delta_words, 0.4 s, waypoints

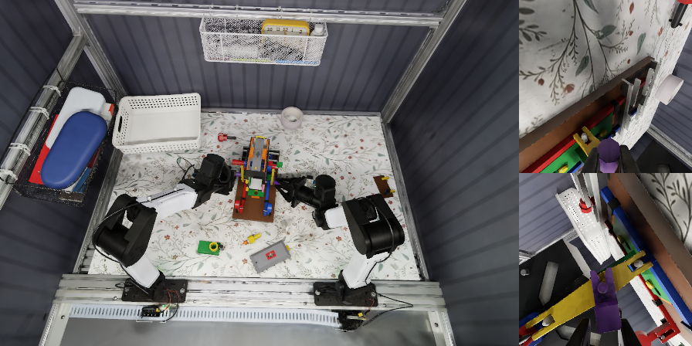R 84 896 453, -81 25 53, -8 85 -52, 23. L -82 905 493, 41 68 61, 8 -70 71, 16. Camera 981, 1 88 48, 100 -2 0

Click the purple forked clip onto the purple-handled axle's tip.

R left 1 up 3 near 2 tipleft 1 close 1 L right 0 close 16
